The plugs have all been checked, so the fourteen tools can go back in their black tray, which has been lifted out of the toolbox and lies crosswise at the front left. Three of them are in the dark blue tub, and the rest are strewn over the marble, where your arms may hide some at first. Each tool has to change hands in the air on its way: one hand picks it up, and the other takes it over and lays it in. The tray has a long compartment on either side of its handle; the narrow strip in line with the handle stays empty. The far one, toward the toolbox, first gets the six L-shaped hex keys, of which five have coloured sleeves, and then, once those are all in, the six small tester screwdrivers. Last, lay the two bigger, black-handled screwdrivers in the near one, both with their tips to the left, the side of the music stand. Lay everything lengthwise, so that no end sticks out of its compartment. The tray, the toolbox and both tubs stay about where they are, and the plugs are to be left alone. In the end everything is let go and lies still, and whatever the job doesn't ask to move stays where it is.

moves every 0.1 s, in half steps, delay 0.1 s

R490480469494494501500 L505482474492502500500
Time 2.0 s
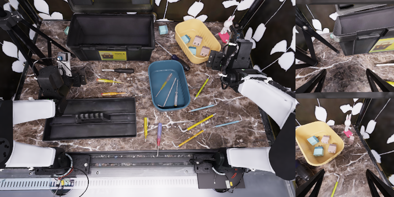C567 R588641359528560575596488474095 L424655353497543590599512498094

R477460439489490502500 L509462451486504499500
R468446423487488504500 L516438438484504499500
R460440421489486504500 L520436437482504499500
R453458424483484503500 L524454437474504499500
R465478447483488503500 L519478455474504499500
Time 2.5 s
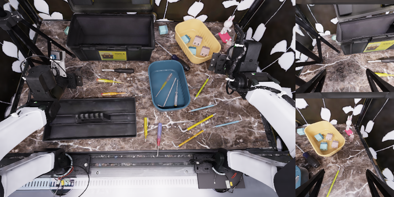C567 R585634349524564573597488479095 L426643345498546589599512495094

R465474449487490504500 L518476450474502499500
R463468446489490504500 L521474443474500499500
R455458438489488504500 L531454433478502500500
R466458455495492503500 L520460451486500499500
R468464453493494505500 L518466446482498499500
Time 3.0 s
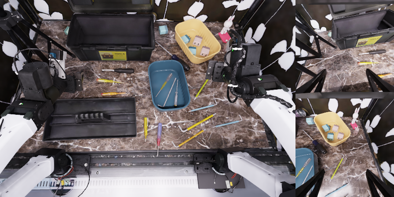C567 R578630338518571569598487488095 L432635335502556583599511490094

R466472445489492504500 L520474439476498499500
R467470447489492504500 L523466441480498498500
R464464442489490504500 L524456437480498498500
R463464438487490504500 L523462431476498499500
R459470435485488505500 L526468428473498501500
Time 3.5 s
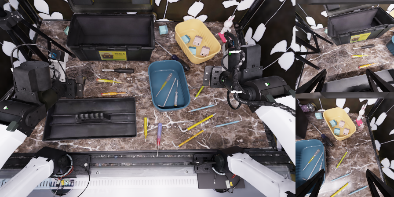C567 R571627330512576565599489496095 L438629325505564576598510486094

R464472434483488505500 L524472427471498501500
R469478437481488504500 L515478432471496501500
R470480441480486506500 L512482437471496501500
R472482446480484506500 L509488443471496503500
R475482450482484507500 L510492447471498503500
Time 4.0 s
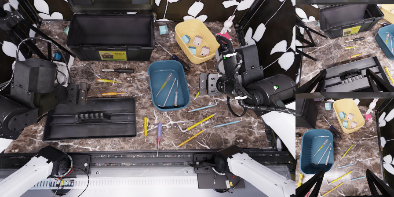C567 R563623320504582557599491506095 L445622314509575565598506480094

R481484462487488506500 L501494462479496502500
R482486464487488506500 L500494465481496503500
R482486468487488506500 L502492468482496501500
R483484472489488504500 L505488472484498501500
R483486474489486504500 L505488476484500499500
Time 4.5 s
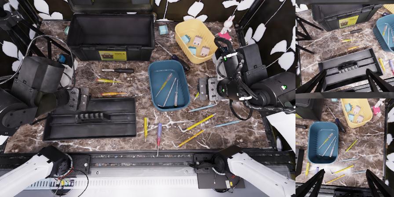C567 R560622314498587549599495513095 L447622308508584554598505478094

R484490475487486504500 L505490474484500499500
R484490475487484504500 L507490475484502499500
R487490481489486502500 L506492479488502498500
R487488481487484502500 L508490481484502497500
R487486483485482503500 L510488481480504498500
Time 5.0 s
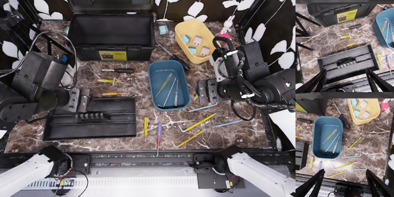C567 R558621311494590543598498519095 L448621305508588547597503477094

R490486486489486502500 L509486485484502497500
R494490487493490503500 L505490487488502498500
R498492487496494501500 L501494486494500499500
R500492492 L500492490
R501490494 L499492494
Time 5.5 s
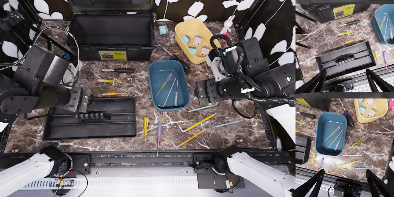C567 R557621310491592538597499526095 L450621303509591540597501475094

R501490494 L499492496
R501490496 L498492498
R501494496 L500494498
R500498498
hold
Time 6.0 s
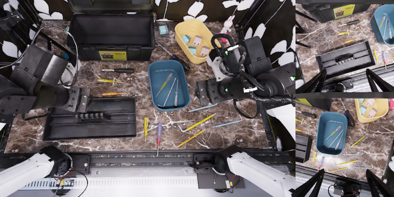C567 R557620309490592538596500527095 L450619303509591540597501476094

hold
hold
hold
R500484488499484496460 L500500500500500500460
R501470476497470493460 L500500500500500500460
R500494467496456489460 L500500500500500500466
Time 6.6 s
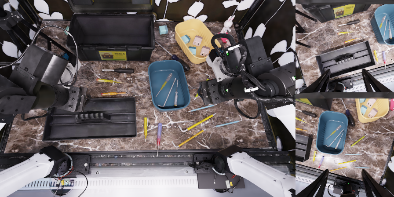C567 R557618309489592537595499530065 L450620303509591540597501476065

R500532459492450486472 L500500500500500500486
R503566454491446484482 L500500500500500500493
R503578452491444484495
R501574462494444487500
R497570471496442489500
